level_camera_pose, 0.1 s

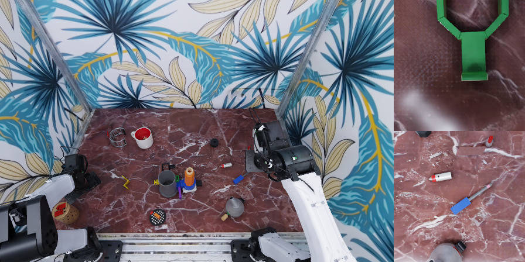R 203 593 342, -1 87 50, 100 0 1, 0. L -482 848 341, -32 92 22, 69 6 73, 90. Camera 883, 1 78 62, 100 -1 0
R551648335499587550600500501000 L380712335468592522569506573090

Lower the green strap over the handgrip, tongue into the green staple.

R551648335500586550600500501000 L379711337467591525569505573090
